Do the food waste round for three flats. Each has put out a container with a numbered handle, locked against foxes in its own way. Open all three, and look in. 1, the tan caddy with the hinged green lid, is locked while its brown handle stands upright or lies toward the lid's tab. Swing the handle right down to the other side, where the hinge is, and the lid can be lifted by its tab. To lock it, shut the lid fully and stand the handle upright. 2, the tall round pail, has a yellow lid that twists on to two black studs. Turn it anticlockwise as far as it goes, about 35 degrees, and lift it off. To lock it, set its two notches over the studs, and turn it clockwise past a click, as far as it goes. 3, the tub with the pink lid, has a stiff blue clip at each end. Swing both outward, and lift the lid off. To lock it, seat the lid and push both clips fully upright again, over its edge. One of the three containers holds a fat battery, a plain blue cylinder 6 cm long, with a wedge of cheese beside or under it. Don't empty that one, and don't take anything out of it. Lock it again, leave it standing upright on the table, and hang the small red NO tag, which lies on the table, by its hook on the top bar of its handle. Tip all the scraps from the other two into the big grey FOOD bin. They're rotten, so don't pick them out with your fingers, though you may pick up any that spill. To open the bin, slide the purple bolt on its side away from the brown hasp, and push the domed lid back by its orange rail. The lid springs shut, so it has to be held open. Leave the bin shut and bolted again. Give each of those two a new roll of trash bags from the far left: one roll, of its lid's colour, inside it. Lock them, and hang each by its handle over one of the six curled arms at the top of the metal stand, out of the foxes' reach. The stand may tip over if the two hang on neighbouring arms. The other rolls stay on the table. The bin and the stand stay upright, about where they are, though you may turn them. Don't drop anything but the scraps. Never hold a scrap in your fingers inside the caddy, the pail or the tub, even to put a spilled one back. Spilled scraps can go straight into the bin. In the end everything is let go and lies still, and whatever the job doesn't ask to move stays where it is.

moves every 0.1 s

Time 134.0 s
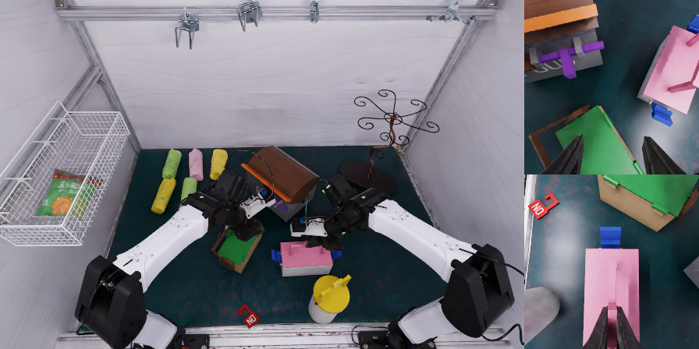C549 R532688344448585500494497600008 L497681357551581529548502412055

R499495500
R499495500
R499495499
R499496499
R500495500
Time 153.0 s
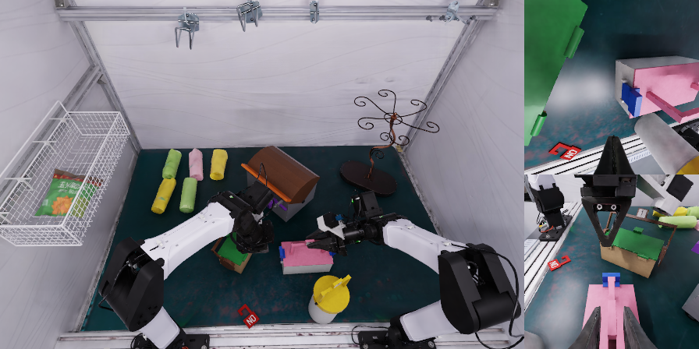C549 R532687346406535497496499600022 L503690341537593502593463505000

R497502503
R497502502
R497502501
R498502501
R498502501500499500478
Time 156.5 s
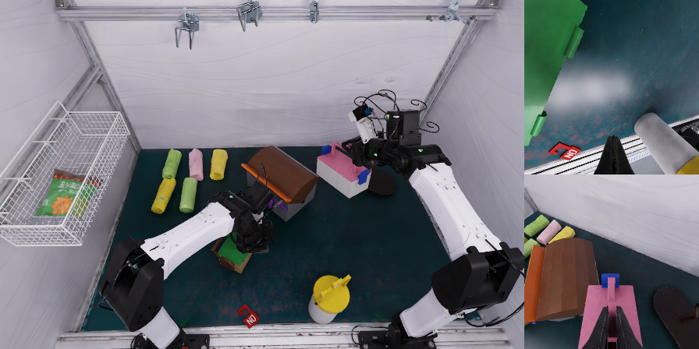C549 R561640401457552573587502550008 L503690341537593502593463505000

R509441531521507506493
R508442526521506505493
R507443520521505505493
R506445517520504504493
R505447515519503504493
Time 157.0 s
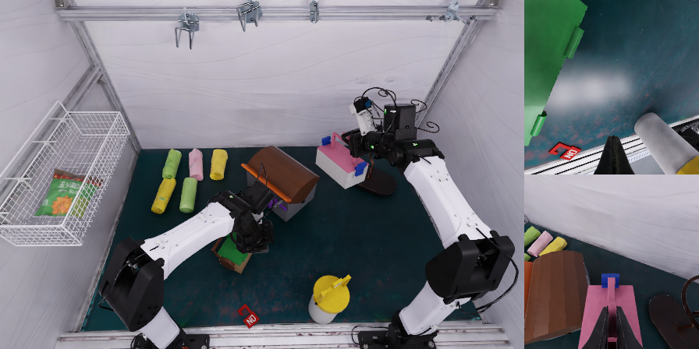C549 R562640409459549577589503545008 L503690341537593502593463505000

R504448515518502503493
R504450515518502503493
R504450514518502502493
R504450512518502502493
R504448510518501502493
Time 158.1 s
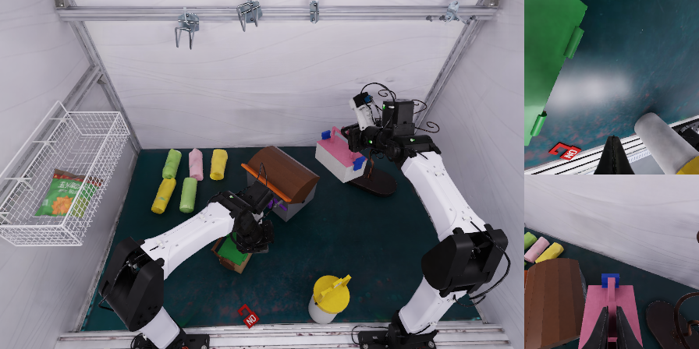C549 R562637413460546580590502544008 L503690341537593502593463505000

R503459504515501502493
R502471501511500502493
R500478498507500501493
R500483496505500501493
R499489497503500501493
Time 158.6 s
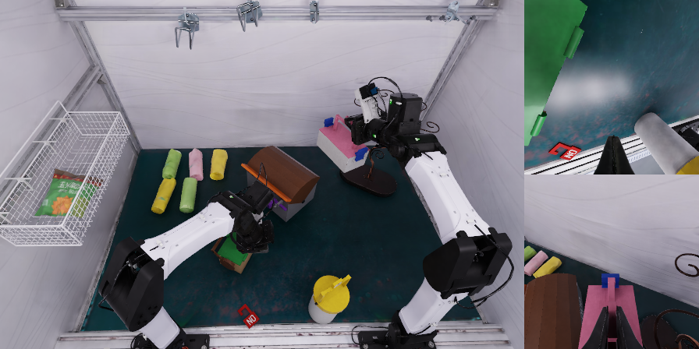C549 R563629414460537584590499543008 L503690341537593502593463505000

R499495498
hold
R499505501
R499505501
R499505501
R499505501
R499505501
R499505501
R499505501
R499505501
R508505504499499499493 L489491505503506497500
R517505507 L478482510506511495500
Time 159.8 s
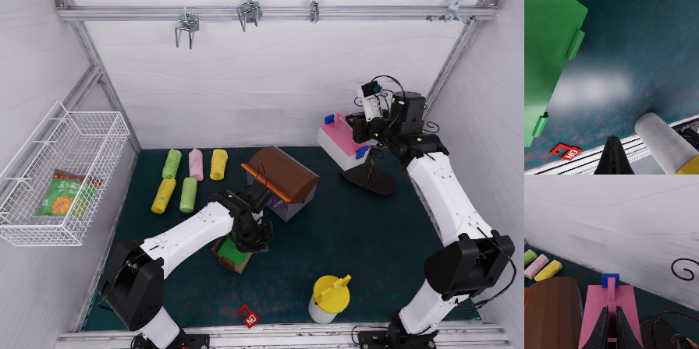C549 R563626414460535585590499543008 L502690343538593502593462504000

R520505507499498499493 L476479510507514494500
R520506509 L474473510510515493500
R514509509498497498493 L474471510512516493500
R510510509498497498493 L470470513514515493500
R505511507497497499493 L479477508511512495500
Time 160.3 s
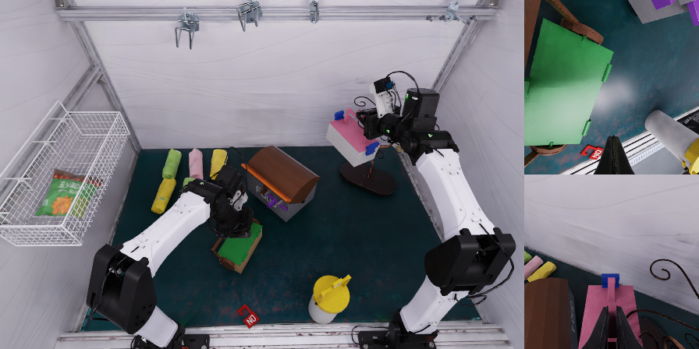C549 R571625417461534586591498542008 L489683351543590507590457491000

R507510507498497499493 L478480508513512496500
R509509507498498499493 L476482511514512497500
R512508509 L469481516516511497500
R510509507 L477484512514509498500
R509510508 L478488510514510499500
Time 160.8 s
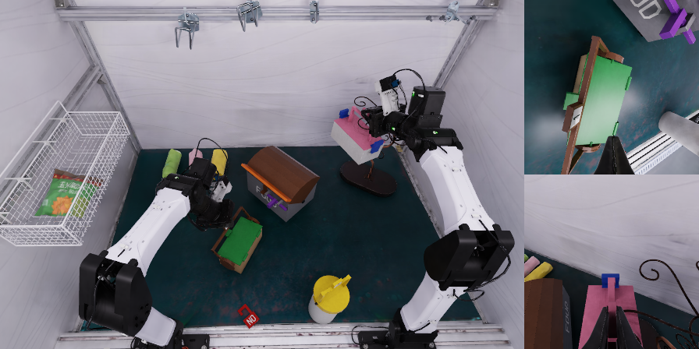C549 R575625419461533586591498542008 L477679356545588515589458480000

R509511507499498499493 L475492511515509501500
R511511509499499499493 L467494515516508502500
R510514509 L464504518515504502500
R509517510 L468513518513503502500
R504516509 L481513512510503501500
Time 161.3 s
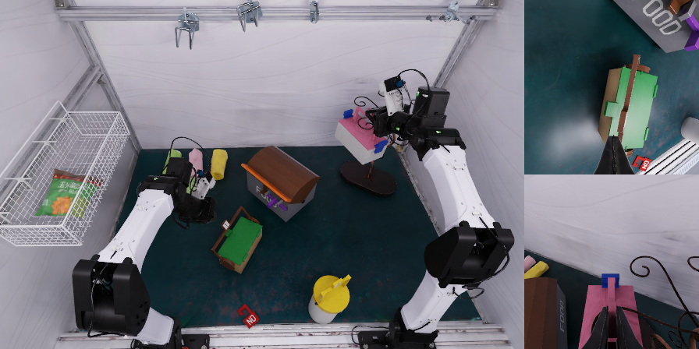C549 R579626420462533586591498541008 L463681362543587525590464474000

R502519507 L491516504506503501500
R500525505497498499493 L498522497501503501500
R500525504496499499493 L500519495
R500519502497499499493 L500511497
R501513502 L500504501503502500500
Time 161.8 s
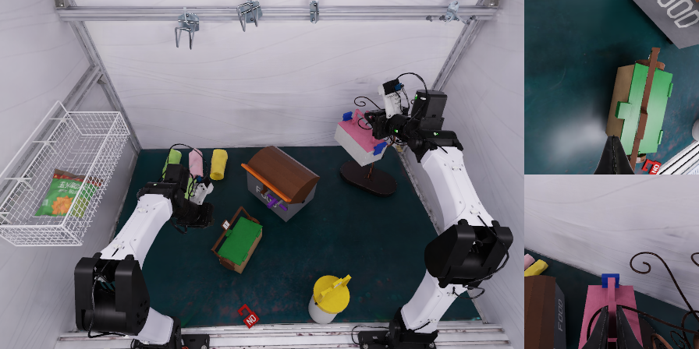C549 R579629421461534586591499541008 L462686362542587524590464474000

R500513502 L501504501503502500500
R500512502 L500504500
R501512502 L500504499
R500510502499499499523 L500502499
R500506501500499499523
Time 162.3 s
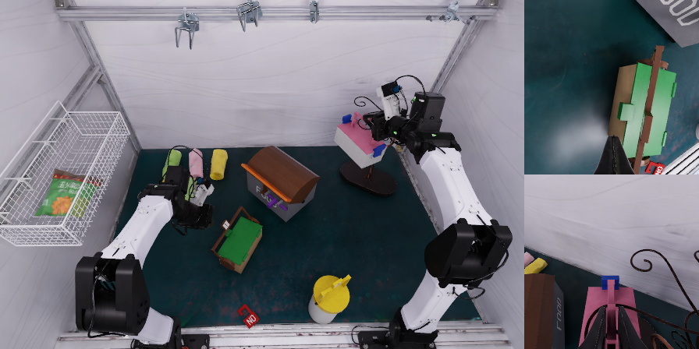C549 R579630421461533586591497542021 L462688362542587525589465472000

R501505501499499499518 L501498500
R501513498495500500500 L501497500
R502516497493500500500 L501497499
R501516497493501500500 L501497499
R503511488492500500500
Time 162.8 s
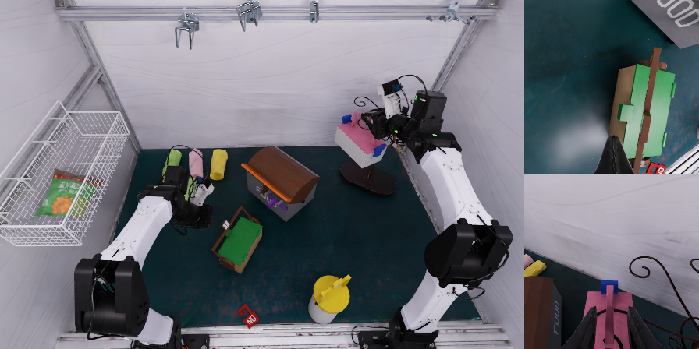C549 R579630422460532586590496543030 L462687362542587526589465471000

R505505481492499501500
R505500481494499501500
R505491480
R503486481
R502487483
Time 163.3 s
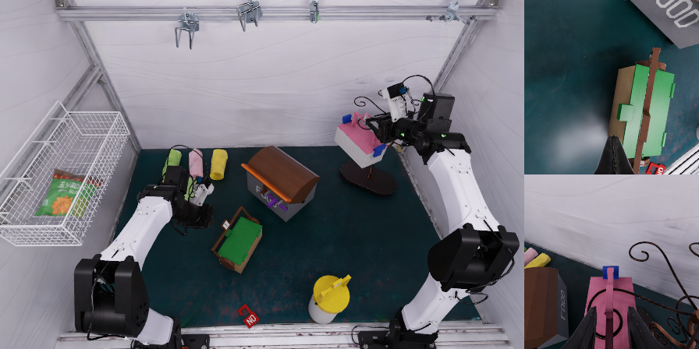C549 R582630416460537584590500543030 L462687362542587526589465471000

R502489486
R502489489
R501489491501500500500
R502487492502500500500
R502484492503501499500
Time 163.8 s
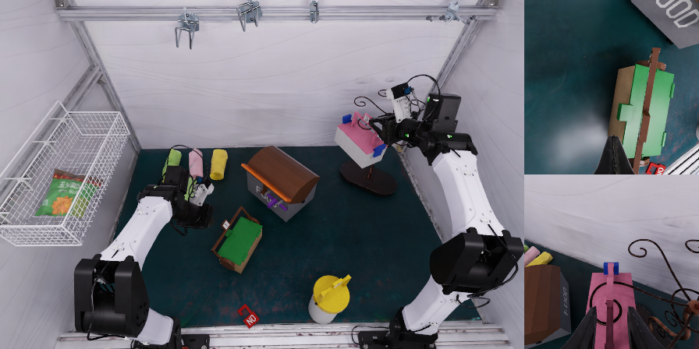C549 R583629414460538583590500543030 L462687362542587526589465471000

R503482492504501499500
R502483493504501499500
R502486494503501500500
R501488496
R501490497
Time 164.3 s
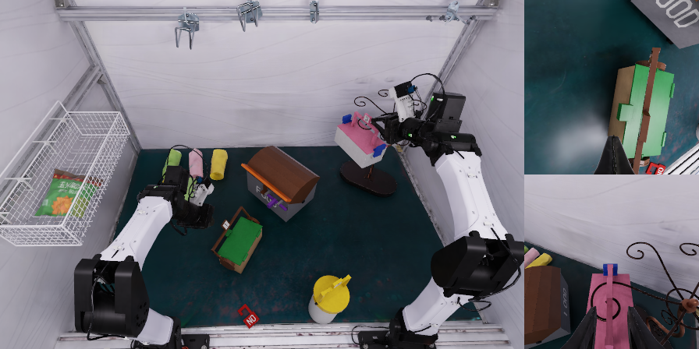C549 R584627413461537584590499543030 L462687362542587526589465471000

R500490497
R500490497
R500491497
R500491497
R500493498
R501497500
hold
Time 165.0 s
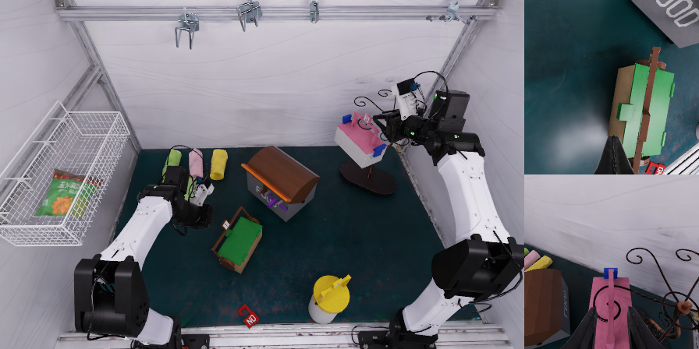C549 R583624412461535585590498543030 L462687362542587526589465471000

R501503501
R501503501
R501503501
R500503501
R500503501
R500502501
R500502501
R500503501
R500503501 L503506506501499500500
R500502501 L507512512503499500500
R500502501 L509518514503499500500
R500502501 L510522513
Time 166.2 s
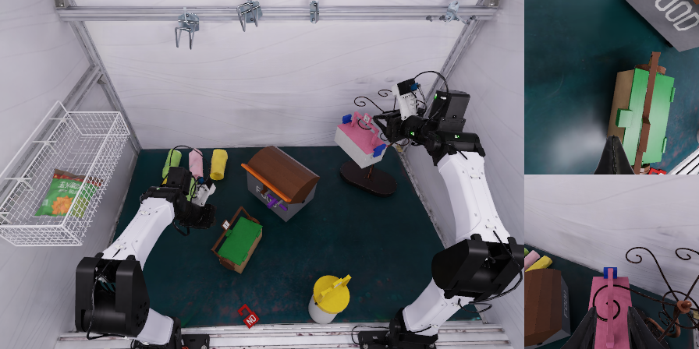C549 R584624412461535585591498542030 L463688363543586527589465471000

R500502501 L509524509499499501500
R500502501 L508523504497498501500
R500502501 L511507496496497502500
R500502501 L514493489495496502500
R500502501 L520483489498496502500
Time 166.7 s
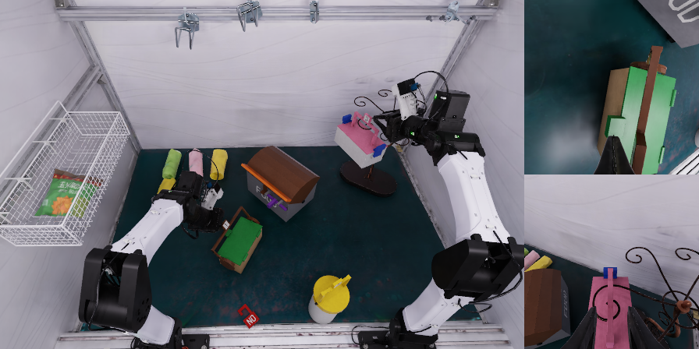C549 R584624412461535585591498542030 L469693361543587523589463474000

R500502501 L522475492501496502500
R500502501 L525474493503496502500
R500502501 L527478493503495501500
R500502501 L528485493503495501500
R500502501 L529489493504495500500
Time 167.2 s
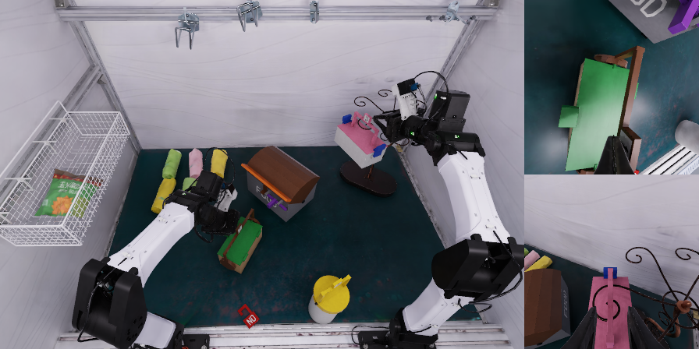C549 R584624412461535585591498542030 L481686355543587523589463474000

R500502501 L531494495505495500500
R500502501 L532498497506496499500
L531507497506496499500
R500502501 L529513498505496499500
R500502501 L528517499506496499500
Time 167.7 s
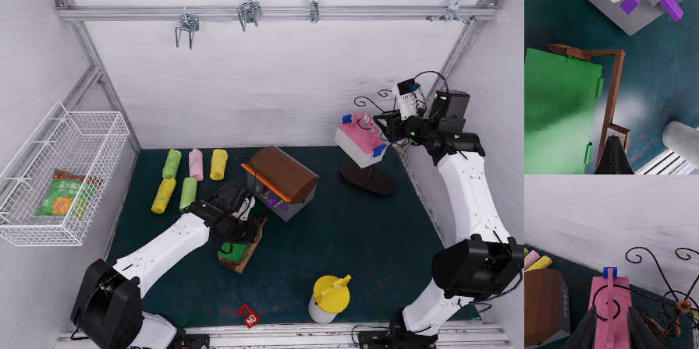C549 R584624412461535585591498542030 L495688350544587525589463472000

L527519501506497498500
L523525502505497498500
L520530503504498499500
L515531505504498500500
L512530505504499501500
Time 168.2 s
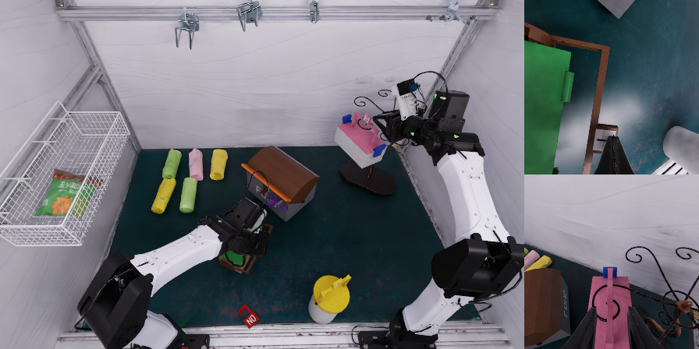C549 R584624412461535585591498542030 L502698346545586525588462471000

L505527504502499502500
L501526501501499503500
L499519502501499503500
L499513503
L500508505
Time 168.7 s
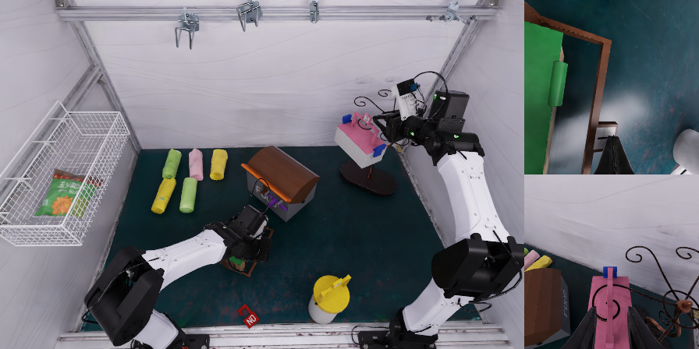C549 R584624412461535585591498542030 L503704345544586524588463471000

L500507505
L494500500500499504500
L488491494497500506500
L482478489496500506500
L477466485496500505500
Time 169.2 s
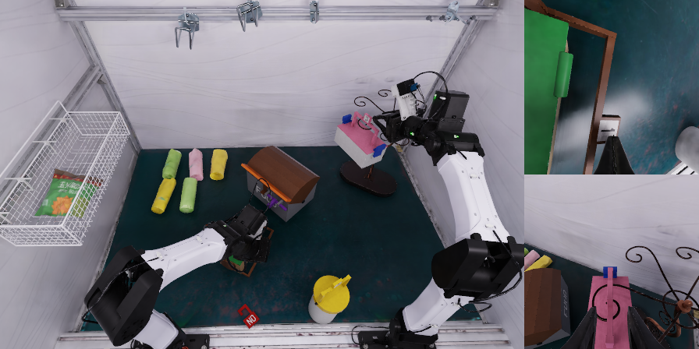C549 R584624412461535585591498542030 L502704344541588522589465472000

L479456487499502502500
L481454491501504500500
L479471502497508500500
L477488509493512501500
L471498514487513498500
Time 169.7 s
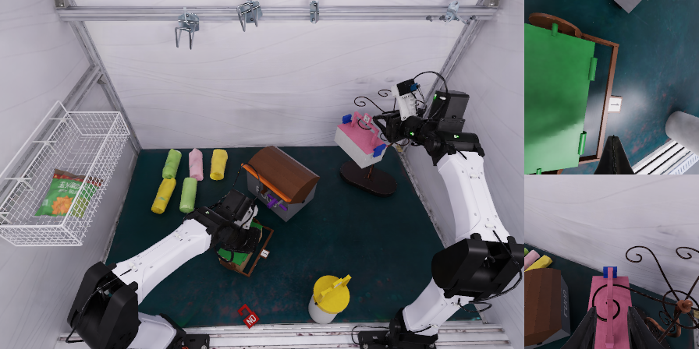C549 R584624412461535585591498542030 L493691345542589518589465470000

L469502513483515496500
L470497514481514489500
L472490515481512482500
L485488505486510484500
L489487504488508481500
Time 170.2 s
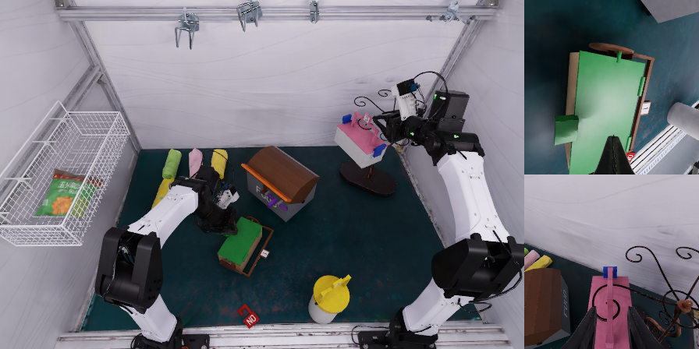C549 R584624412461535585591498542030 L480693357551586500583451473000

L490486505488505479500
L487485514489501475500
L482488518489497473500
L486489515492497472500
L490489515494496471500
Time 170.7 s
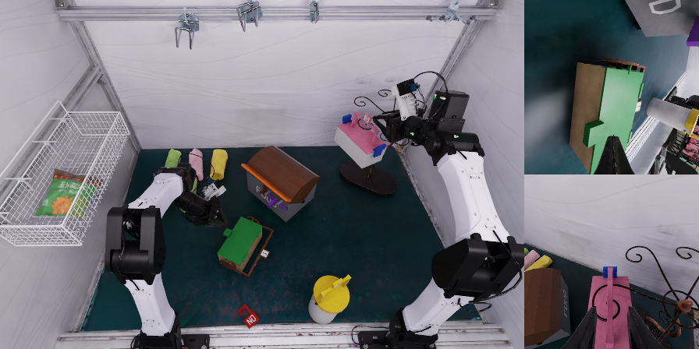C549 R584624412461535585591498542030 L472693365572569492567428482000

L490492513496494472500
L489494512496492472500
L488499507497491474500
L488506503498490475500
L491510494498490480500
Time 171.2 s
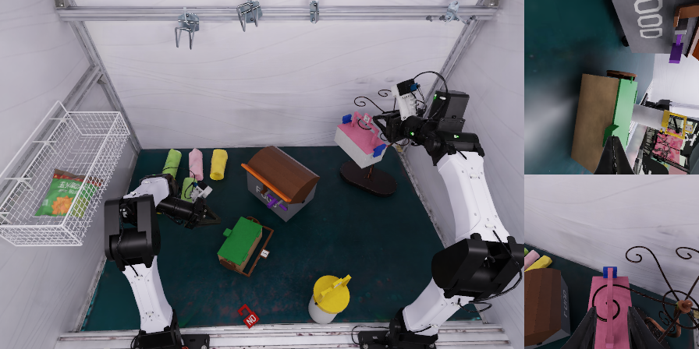C549 R584624412461535585591498542030 L465697368588548498548412492000

L493512491499492484500
L495509492500493488500
L496505497501495490500
L498503496499495492500
L499502494498496493500
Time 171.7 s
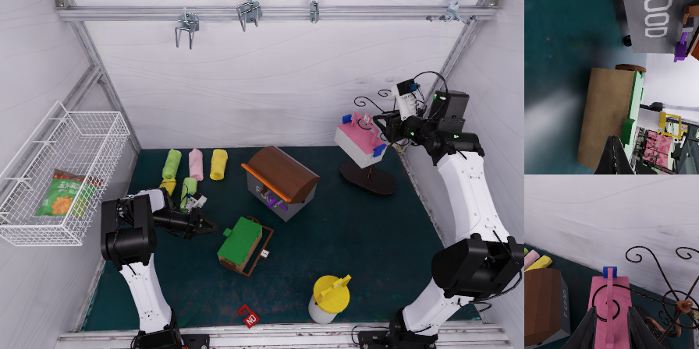C549 R584624412461535585591498542030 L463702365591540503541409496000

L500501492496496493500
L499499493496497494500
L498498493496497494500
L499499492496497494500
L499499492495497494500
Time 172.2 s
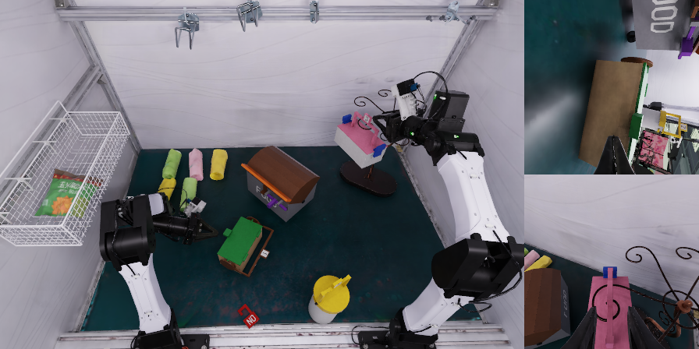C549 R584624412461535585591498542030 L463704362592539503539408499000

L500497495496497494500
L500495498497497495500
L500495498497497495500
L500495498497497495500
L500494498497497495500
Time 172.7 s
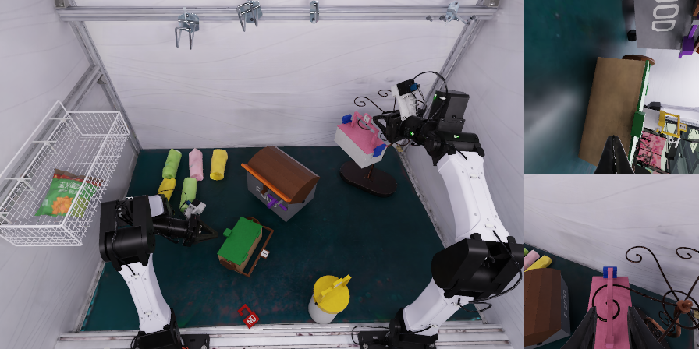C549 R584624412461535585591498542030 L463704361592538504538408500000

L500495498497498495500
L500496498497499496500
L501498498498499498500
hold
hold
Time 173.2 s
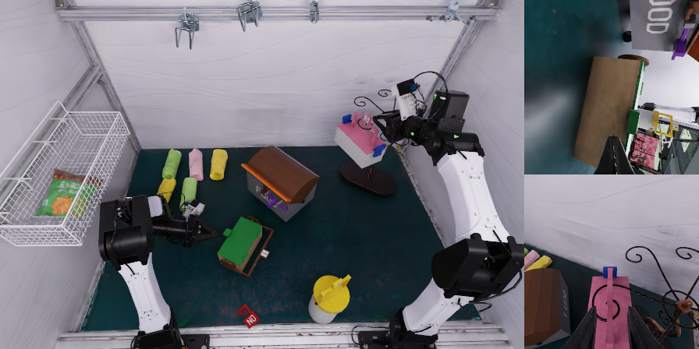C549 R584624412461535585591498542030 L463704361594535505534406503000

hold
hold
L508503506501499500500
L515507511502498500500
L520508511503498501500
L523506511504499501500
